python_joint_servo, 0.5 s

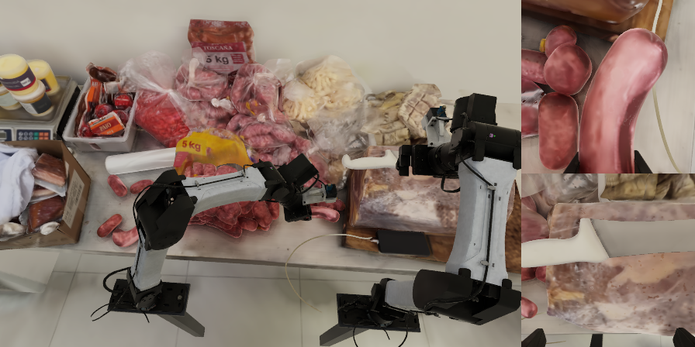R joints -12 77 97 -84 -5 -11, 275 -355 306, 43 0 -90, -1 -100 0, 94. L joints -56 115 88 -37 13 23, 240 -114 100, 6 -49 -87, -99 -13 0, 34. Camera -159 -8 914, 54 4 -84, 6 -100 0
right.servo_j([-0.214, 1.351, 1.697, -1.473, -0.084, -0.186])
right.gripper.move(0.094)
left.servo_j([-0.975, 2.000, 1.542, -0.640, 0.229, 0.408])
left.gripper.move(0.034)

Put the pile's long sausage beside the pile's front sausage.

left.servo_j([-0.959, 1.946, 1.565, -0.689, 0.272, 0.439])
left.gripper.move(0.032)
